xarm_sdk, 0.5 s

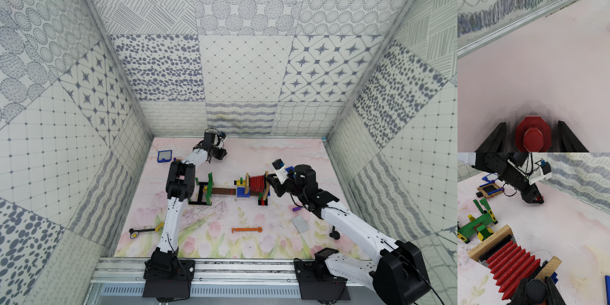R 327 -113 197, 64 58 -51, 67 -74 0, 17. L 620 116 17, 57 -40 -71, -56 -83 1, 54. Camera -95 65 906, 62 1 -78, 1 -100 0
right.set_servo_cartesian([326.9, -112.6, 196.8, -179.8, -59.6, 42.1])
right.set_gripper_position(164)
left.set_servo_cartesian([619.9, 115.8, 16.8, 179.1, -44.4, -33.7])
left.set_gripper_position(522)

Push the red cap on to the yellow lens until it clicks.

right.set_servo_cartesian([326.7, -112.3, 196.8, -179.8, -59.6, 42.1])
right.set_gripper_position(0)
left.set_gripper_position(0)
